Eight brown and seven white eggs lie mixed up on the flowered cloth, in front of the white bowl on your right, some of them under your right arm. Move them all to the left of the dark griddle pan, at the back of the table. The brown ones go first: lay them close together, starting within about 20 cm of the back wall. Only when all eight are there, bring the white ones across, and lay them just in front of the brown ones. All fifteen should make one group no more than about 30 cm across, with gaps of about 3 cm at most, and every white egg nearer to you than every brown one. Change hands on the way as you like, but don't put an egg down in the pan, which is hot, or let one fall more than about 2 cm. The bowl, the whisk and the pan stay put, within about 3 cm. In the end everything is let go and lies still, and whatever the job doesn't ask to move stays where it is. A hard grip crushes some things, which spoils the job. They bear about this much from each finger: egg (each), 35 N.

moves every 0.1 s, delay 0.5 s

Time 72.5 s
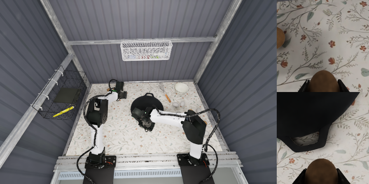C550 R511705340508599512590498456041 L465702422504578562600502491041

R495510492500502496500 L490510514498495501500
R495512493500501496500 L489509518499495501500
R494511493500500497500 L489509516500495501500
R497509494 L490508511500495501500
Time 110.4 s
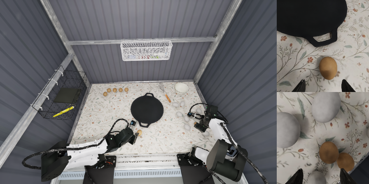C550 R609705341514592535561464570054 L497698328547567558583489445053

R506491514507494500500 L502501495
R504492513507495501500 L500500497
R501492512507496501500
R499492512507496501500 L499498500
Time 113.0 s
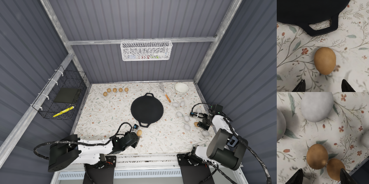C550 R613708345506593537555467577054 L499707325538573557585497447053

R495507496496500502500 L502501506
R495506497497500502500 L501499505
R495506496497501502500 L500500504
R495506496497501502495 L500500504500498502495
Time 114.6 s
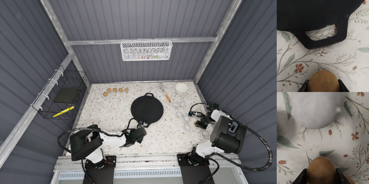C550 R613716347499597525557480580041 L505712333526579555588503453041

R497454503502507499500 L492461515
R486457500502511499500 L485469524501498498500
R475466496500514500500 L479480526500498499500
R465481491498516501500 L477491527499499500500
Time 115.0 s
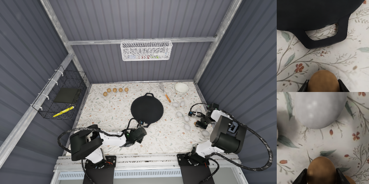C550 R612715346498597524557482580041 L505712333525580555588504453041

R463490491498519501500 L480494528500500500500
R463497491499521501500 L484492529501501498500
R463502490499522501500 L487491531502502497500
R464503491499523500500 L489490533503502496500
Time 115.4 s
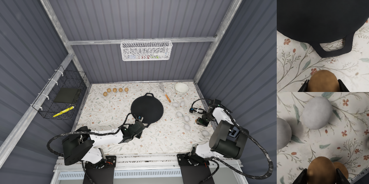C550 R609704347499597525561481577041 L501703339523579557591503459041

R465502494500523500500 L490490536503502496500
R465502494501524500500 L491490537504502496500
R466502495501524500500 L491489538504502495500
R466502495502525500500 L491489538505502495500
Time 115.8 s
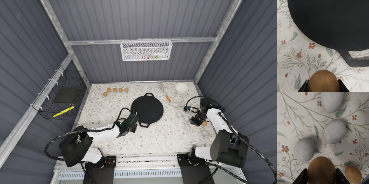C550 R597700345500597524569483570041 L491703348516581557594505465041

R466501497502525500500 L490489539505502495500
R466502497503525500500 L490488540505501496500
R466503498502525500500 L490488541506501496500
R465502500503525500500 L490487541506501496500
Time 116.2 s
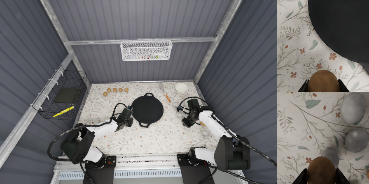C550 R581701342503598520580486559041 L482704359513582556596505471041

R464500503504525500500 L488488541506501496500
R461496506506525500500 L487488541506501496500
R460495507506525501500 L487488541506501497500
R460495506506524501500 L487488541506501497500
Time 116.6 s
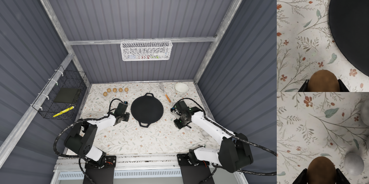C550 R568702340506598518588486545041 L474704370510582557597504476041

R460496506506524501500 L487488542506501497500
R460496505506523501500 L486489541506500497500
R459497505506523502500 L485489541506500497500
R459497504506523502500 L484490540505500497500
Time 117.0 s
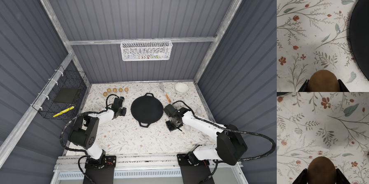C550 R556704337511598514594485530041 L466704381507581558598504481041

R459497503505522501500 L484490540505500498500
R459497503505522501500 L483491539504500498500
R459497503505521501500 L484492537504500498500
R461498502505521501500 L483493536503500498500
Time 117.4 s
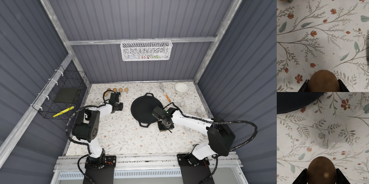C550 R542705336514598512598484512041 L459703392505581559599504487041

R461498501505521500500 L483493536503500498500
R461498501504520500500 L482493537503500498500
R460498500504520500500 L482493536503499498500
R461500500503520498500 L482496536502499498500
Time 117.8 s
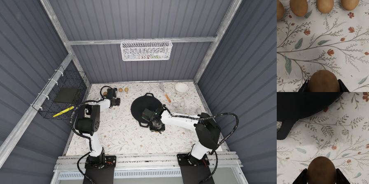C550 R529705335516598510599484495041 L451703405502579561600504492041

R464502498503519497500 L484499534501499498500
R477502499502515497500 L491499524
R486506499501513496500 L494504518500501499500
R490508500501511495500 L497506515500501499500
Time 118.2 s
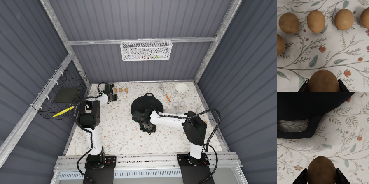C550 R516706334517598509597485479041 L444703415499579562600504497041

R487511500501509495500 L496506518
R488510499501507496500 L496505516501501498500
R495509499501505496500 L497503513
R499507501501503497500 L499501512
